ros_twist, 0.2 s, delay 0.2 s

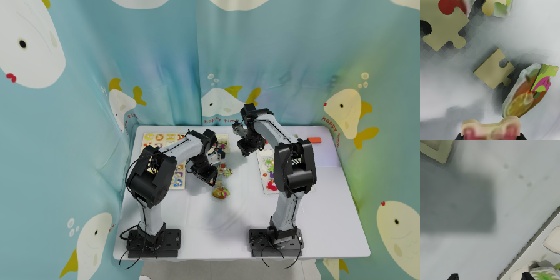R 345 -152 78, -1 0 -100, 53 -85 0, 47. L 218 22 49, -31 -25 -92, -62 -68 40, 39. Camera -115 18 930, 52 0 -85, -1 -100 0

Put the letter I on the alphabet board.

right_twist: {linear: {x: 0.000, y: 0.000, z: 0.000}, angular: {x: 0.00, y: 0.00, z: 0.00}}
right_gripper: {position: 0.046}
left_twist: {linear: {x: 0.001, y: -0.005, z: 0.006}, angular: {x: -0.01, y: -0.01, z: -0.01}}
left_gripper: {position: 0.024}
